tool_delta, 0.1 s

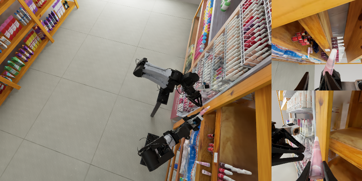R 396 806 179, 78 -7 62, 63 0 -78, 22. L 409 813 246, 51 25 -82, -8 -94 -33, 30. Camera 1019, 0 92 39, 100 0 0

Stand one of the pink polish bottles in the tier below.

R500500500500500500478 L508527495489505508501
